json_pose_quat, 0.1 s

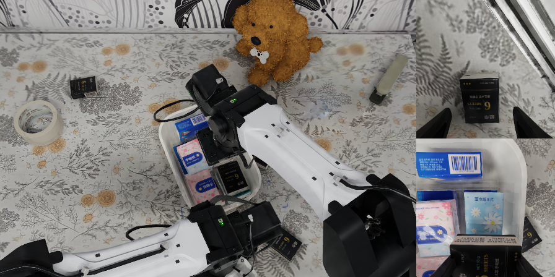R 388 -60 88, 25 3 -97, 38 -92 7, 56. L 149 -61 42, -11 -12 -99, -77 64 1, 70. Camera 52 -39 808, 44 2 -90, 2 -100 -1
{"right": {"position": [0.388, -0.060, 0.088], "rotation": [0.009, 0.972, 0.199, 0.125], "gripper": 0.056}, "left": {"position": [0.149, -0.061, 0.042], "rotation": [0.075, 0.423, -0.902, 0.032], "gripper": 0.070}}

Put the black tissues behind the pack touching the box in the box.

{"right": {"position": [0.389, -0.060, 0.071], "rotation": [0.011, 0.973, 0.196, 0.123], "gripper": 0.042}, "left": {"position": [0.147, -0.065, 0.016], "rotation": [0.070, 0.433, -0.898, 0.034], "gripper": 0.071}}
